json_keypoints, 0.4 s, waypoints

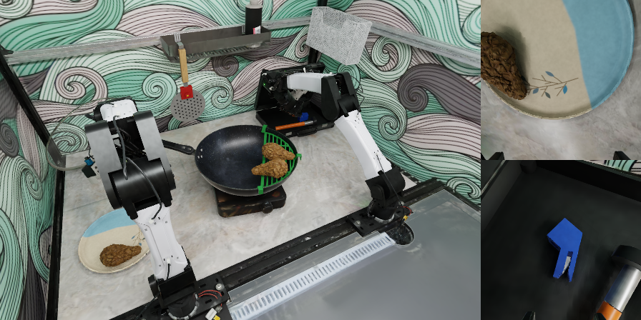R 546 -364 68, 23 -64 -73, -94 -34 -1, 36. L 265 347 136, -9 20 -98, 89 -43 -17, 70. Camera -291 292 665, 70 -32 -64, -42 -91 -1
{"right": {"points": [517.8, -287.4, 155.9, 572.2, -354.3, 67.9, 519.4, -373.3, 67.5]}, "left": {"points": [275.5, 323.6, 252.9, 304.7, 328.0, 128.3, 225.0, 366.2, 143.1]}}

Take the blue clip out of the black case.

{"right": {"points": [518.8, -286.7, 156.0, 573.2, -354.1, 68.2, 519.5, -373.1, 68.0]}, "left": {"points": [258.5, 340.4, 235.9, 290.3, 381.0, 118.6, 201.5, 383.7, 129.6]}}
